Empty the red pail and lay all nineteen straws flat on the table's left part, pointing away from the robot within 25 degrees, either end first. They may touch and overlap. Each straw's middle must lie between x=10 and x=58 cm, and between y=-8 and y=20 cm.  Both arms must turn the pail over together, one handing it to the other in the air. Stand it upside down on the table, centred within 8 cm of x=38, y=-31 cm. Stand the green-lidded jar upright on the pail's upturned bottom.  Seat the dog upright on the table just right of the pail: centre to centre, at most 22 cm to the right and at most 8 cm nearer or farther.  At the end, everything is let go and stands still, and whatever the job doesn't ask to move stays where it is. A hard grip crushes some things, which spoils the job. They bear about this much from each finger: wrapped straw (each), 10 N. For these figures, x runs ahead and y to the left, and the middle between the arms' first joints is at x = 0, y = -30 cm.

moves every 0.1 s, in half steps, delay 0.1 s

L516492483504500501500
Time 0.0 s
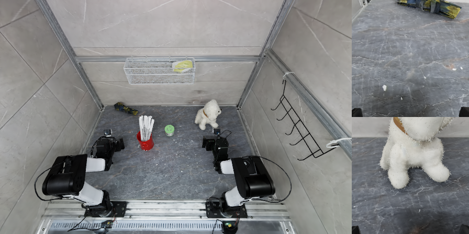C549 R553699378498535594600503501094 L396706379486546588599502515094

L533484469506502500500
L550472452511502501500
L555456450516500500500
L550456448518496499500
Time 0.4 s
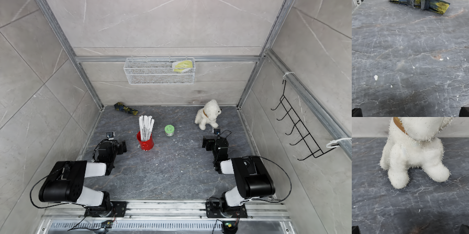C549 R553699378498535594600503501094 L402705374489545589599502511094

L548466446515494500500
L547474444513492501500
L544478447513490501500
L546488453513488501500
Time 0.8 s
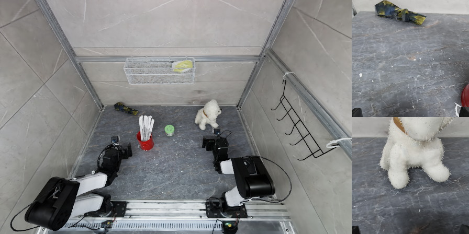C549 R553699378498535594600503501094 L415699365493536593600502506094

L547494459513486501500
L545496466513486501500
L545494474518484497500
L547496482520484497500
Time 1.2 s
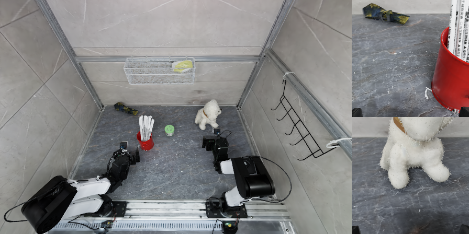C549 R553699378498535594600503501094 L427700358495533594600505503094

L552496486521486494500
L530482496522484490500
L530468505525484485500
L533466506525486485500
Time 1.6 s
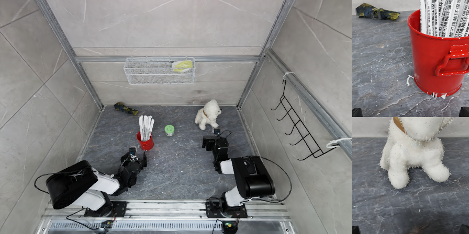C549 R553699378498535594600503501094 L436704354494530595600509504094

L540478502520490489500
L531482500516492490500
L523482502514490490500
L517484502512492491500
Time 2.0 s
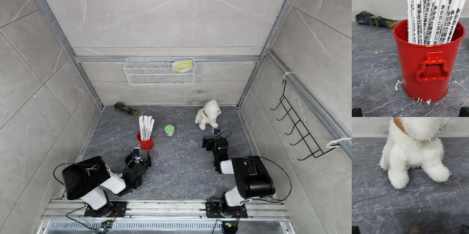C549 R553699378498535594600503501094 L442703354493523597600507506094

L517490502511492493500
L516492500511494493500
L515492500509494494500
L515490500509494494500
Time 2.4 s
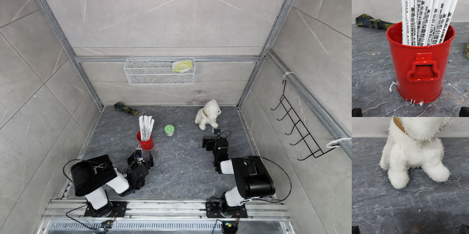C549 R553699378498535594600503501094 L445703354492521598600506507094

L515490500509494494500
L513494501507496494500
L506494500505496495500
L501492502505496495500
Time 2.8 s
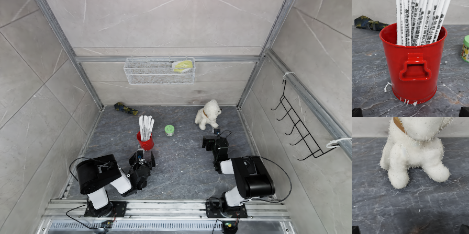C549 R553699378498535594600503501094 L447703353492519598600505507094

L501492502503496495500
L501492502503496497500
L501494502503496497500
L501494502503496497500
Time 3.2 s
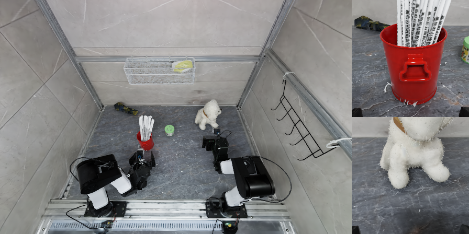C549 R553699378498535594600503501094 L447703353492518598600504507094

L501494502503496497500
L501494502
L502494501
L502496501
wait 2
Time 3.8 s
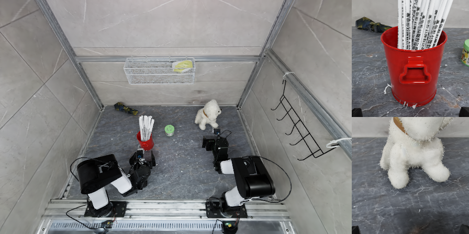C549 R553699378498535594600503501094 L447702354491517598600503508094

hold
L500502515
L500502531504500499500
L502506557
L503506574506502500500
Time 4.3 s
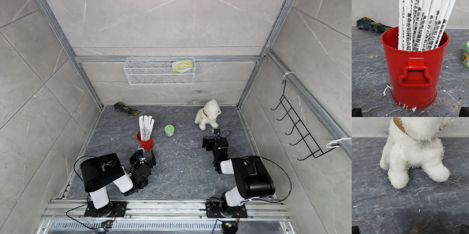C549 R553699378498535594600503501094 L447703356489517598599502510094

L509498558506506500500
L514494552508510500500
L514492546506510500500
L514496544506510500500
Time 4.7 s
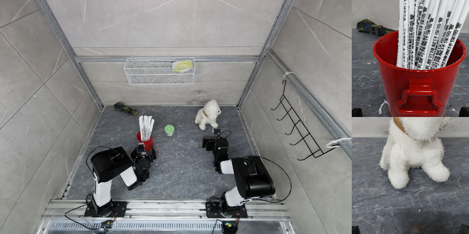C549 R553699378498535594600503501094 L446705365487514598599502512094

L508496539504508501500
L507498533503508503500
L507498527501508504500
L507500525501508504500
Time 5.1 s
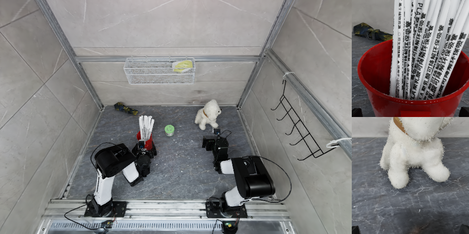C549 R553699378498535594600503501094 L446704371488512599599501512094

L504502522501506504500
L504502522501506504500
L503502520501506504500
L503500520501506502500
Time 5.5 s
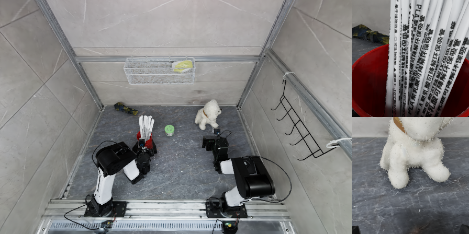C549 R553699378498535594600503501094 L446704374488511599599501512094

L503500520501506502500
L504500514499506502500
L503502510499506504500
L503504505499506504500
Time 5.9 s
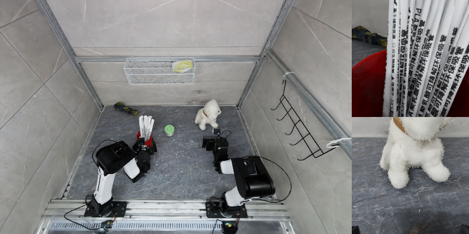C549 R553699378498535594600503501094 L447704377488510599599500512094

L503504505499506504500
L501504504499504504500
L501502504
L501502504
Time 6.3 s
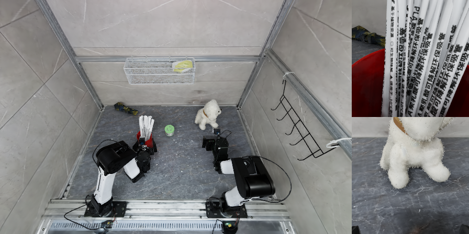C549 R553699378498535594600503501094 L447704377489510599599501511094

L501502504
L502502506
L502502506
L502500506
L501500504
L501500504
L501500504
L501502504
L501500504
L501500504
L501500504
L501500504
L501502504
L501500504
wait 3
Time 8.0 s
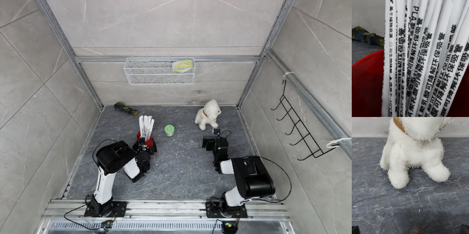C549 R553699378498535594600503501094 L447704377489510599599502510094

L502500501500502500470
L502500501500502500470
L502500501500502500472
L502500499500502500472
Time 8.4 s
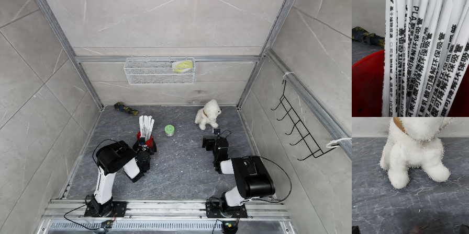C549 R553699378498535594600503501094 L447704377490510599599502510093

L502500499500502500472
L500494500498502501490
L498488499496500501490
R499498498 L489470499488500501490
R499498498501498498500 L483454496484500502490
R498490492504494493500 L467442492476498502490
R495484487505492488500 L456446489468496502490
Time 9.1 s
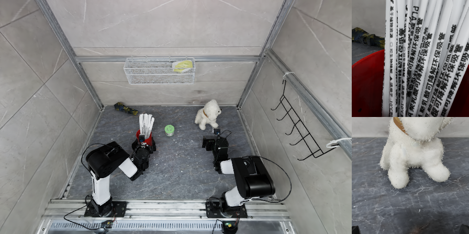C549 R553699378498536593600502501094 L446699377491515598600504509093

R491472482511486479500 L440470483456494505490
R488458478514480474500 L429490481446494508490
R483456473516476467500 L424502478441494511490
R478458471518472464500 L421506473437496510490
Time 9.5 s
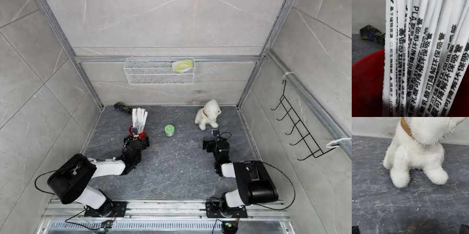C549 R553696375496532595600493507094 L436689377487530594599507512093

R467468469515472461500 L422506469437496510490
R461476469514472459500 L421502465436496508490
R449478472514472459500 L426502463437496506490
R441484470514470459500 L430502460439498505490
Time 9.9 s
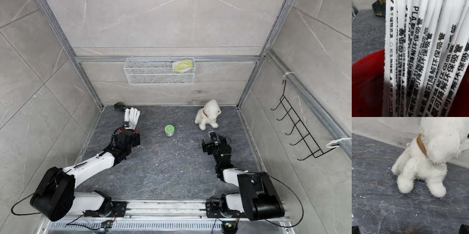C549 R549691370489525596595475518094 L422688376480555581598515513093

R439488472516472459500 L438508460442498507490
R441490472517474461500 L442516461442500507490
R442486474520476460500 L450526466442500509490
R444476475523476461500 L450534466440498509490
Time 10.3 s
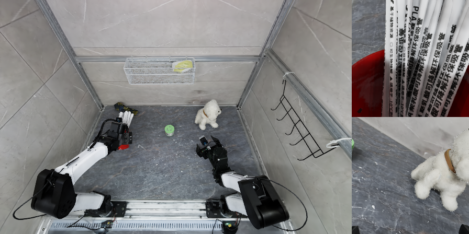C549 R538691365477524594585457532094 L411689373477575562597520512093

R444472477525478460500 L452534465442498509490
R447472479525478462500 L450528467444498508490
R446476477525480462500 L448524468444498508490
R446480477523480461500 L448520466444498508490
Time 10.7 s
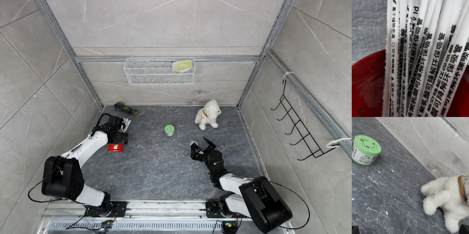C549 R528689361467521592569439539094 L403695371473588538596527508093

R446478477523480461500 L454518466444498508490
R448478476523480463500 L460516465442498509490
R449482478523480461500 L472512470442500507490
R445484479521480461500 L480508470440500507490
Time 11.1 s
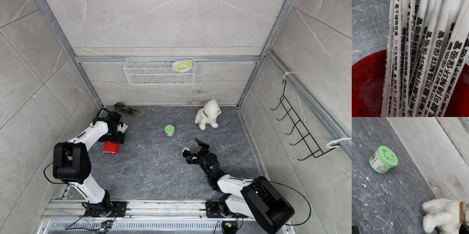C549 R518688356458519589551424541094 L397699371470594514595530502093

R444482482521480461500 L486502469440500507490
R442478484521480463500 L491498465437500506490
R444478484521480463500 L491492451439500505490
R444480482521480461500 L490488438440500507490
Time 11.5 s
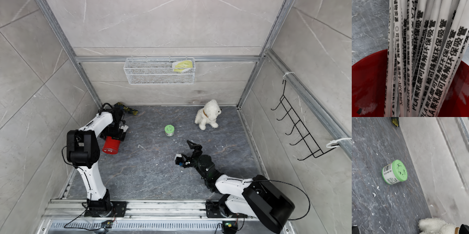C549 R508687351449520584531413539094 L395703375468595492595531495093

R444484482520480460500 L490480414446500506490
R441486480520480460500 L489474402450500507490
R441486480520480460500 L490470389456500505490
R441490480519480460500 L488472381460500506490
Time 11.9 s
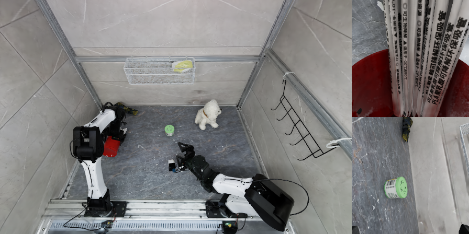C549 R498685347442522579510406533094 L395704369468591475595531489093

R444492482519480460500 L489466377464500505490
R444494482519480460500 L488452381470500506490
R443496480518478458500 L489448387474502505490
R443496478518478458500 L489452387474502505490
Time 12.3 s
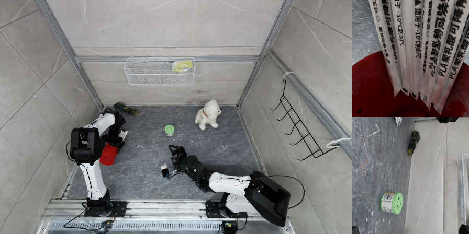C549 R489684343437526573489404525094 L395705357467588464595529486093

R443494478518478458500 L489458385472500505490
R443496478518478458500 L489460385472500505490
R449498480517480462500 L487460386472500505490
R461500485514484467500 L488460391472502505490
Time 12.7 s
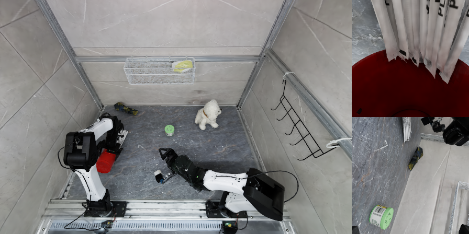C549 R479682339433532567469406513094 L394703344467585459594528484093

R477502491510490477500 L489460412477502506490
R484500496508494481500 L490462420477502506490
R487498497507496486500 L491464424479502506490
R485494498506496490500 L490464422477502506490
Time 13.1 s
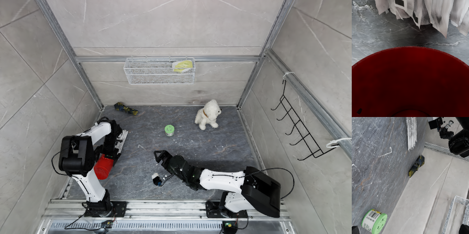C549 R475683337432537564457410507094 L394703336467583455594528483093

R487494497504496493500 L490464428479502506490
R489492499504496493500 L490464437479502506490
R489492499505498495500 L490464438479502506490
R487490499503498495500 L490464438479502506490
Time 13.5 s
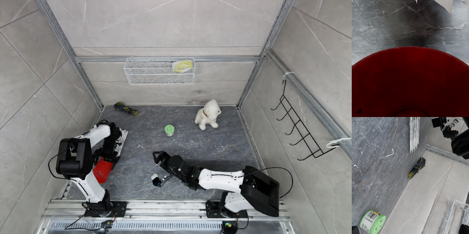C549 R474684337433538563454411505094 L394702332467582453594527482093

R487492499 L490464437479502506490
R490490501503498497500 L490462437479502506490
R492490500 L489462443481502505490
R494490500 L491464449481502505490
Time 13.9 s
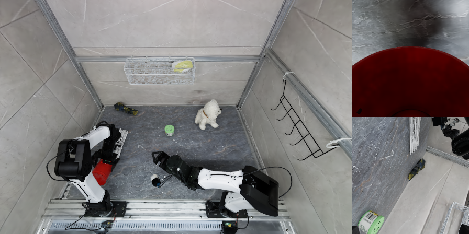C549 R473683336433539563453412504094 L394702329467582452594527482093

R494490500 L490464453481502507490
R494490500 L490464453481502505490
R494490502 L490464453481502505490
R494490502 L490464453481502505490
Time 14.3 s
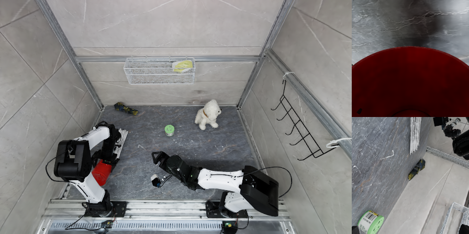C549 R473683336433539563452412504094 L394702328467582453594527482093

R494490502 L490466453481502507490
R494492502 L490466453481502507490
R494492502 L491466457481502505490
R494492502 L492470461481502505490
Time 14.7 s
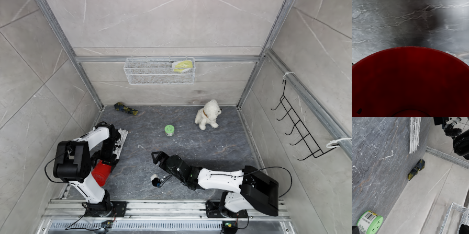C549 R473683336433539563452412503094 L393702327467581452594527481093

R496494501 L490470463483502505490
R496494501 L491470465483502506490
R496496501 L491470465483502506490
R496496501 L493470465483502506490
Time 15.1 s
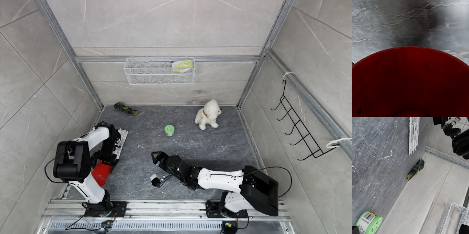C549 R472683336432539563452412503094 L393701327467581452594527481093

R496496501 L491470465483502506490
R496494501 L491472465483502506490
R498496501 L491472465483502506490
R498496501 L491472465483502506490
R498496501 L491472465483502506490
R498496501 L491472465483502506490
R498496501 L493474467485502504490
R498496501 L495478472486500504490
R498496501 L496484478490500503490
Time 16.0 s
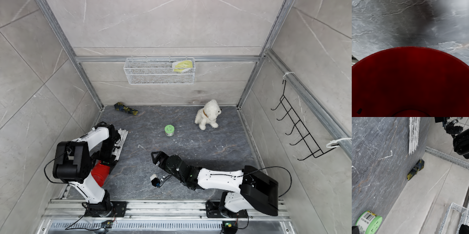C549 R472683336433539563452412503094 L393700325465579449594528480093

L498488484492500502490
L498490486492500502490
L500490485492500502490
L501490487494500502490
L507482488498498494490
L512474491505496486490
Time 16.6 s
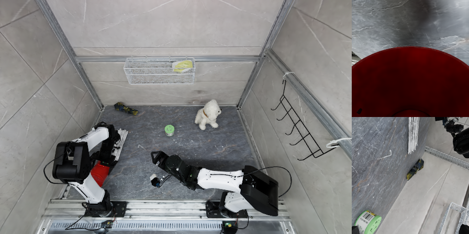C549 R472682336433539563452412503094 L392699324465578449594528479093

L528464495512496474490
L541456500518494464490
L564458516520494458490
L582464528519494454490
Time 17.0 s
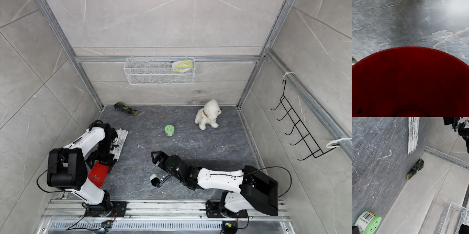C549 R472682336433539563452412503094 L395694325473586456596522483093

L570480521511496462490
L577488525505496466490
L585492532505496466490
L595490546507496465490
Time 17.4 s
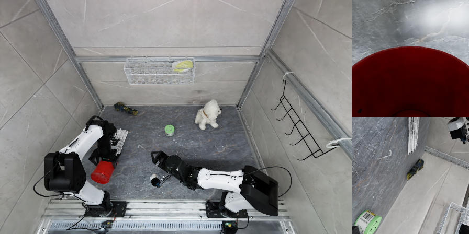C549 R472682336433539563452412503094 L403691329487592463599508486093

L599496549507494465490
L600500550505492466490
L603502554507490465490
L580502545507490471490
